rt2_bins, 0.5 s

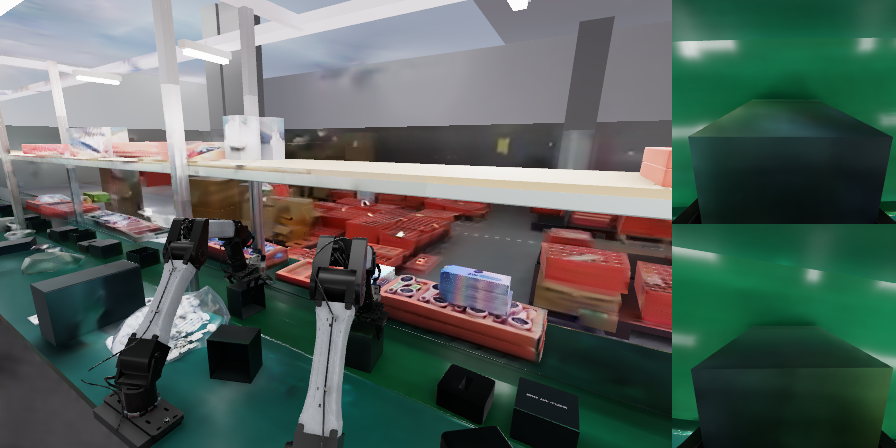R 461 -82 70, 22 2 -97, 10 -99 1, 80. L 483 412 72, 22 -2 -97, -7 -100 1, 80. Camera -316 -467 593, 83 51 -24, 53 -85 0

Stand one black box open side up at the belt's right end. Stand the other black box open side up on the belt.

0 128 128 141 126 129 128 60 128 128 140 127 129 127 60
